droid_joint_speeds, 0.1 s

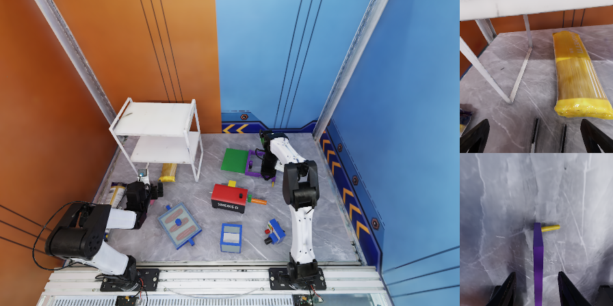R joints 9 129 108 -70 0 110, 428 -242 57, -1 0 -100, -98 21 0, 43. L joints -4 92 20 46 -13 2, 380 316 72, 90 17 -41, 12 -98 -14, 97. Camera -125 -63 879, 64 0 -76, -1 -100 -1

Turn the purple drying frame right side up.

[0.00, -0.01, -0.04, 0.02, 0.00, 0.00, 0.56, 0.00, 0.00, 0.00, 0.00, 0.00, 0.00, 0.00]
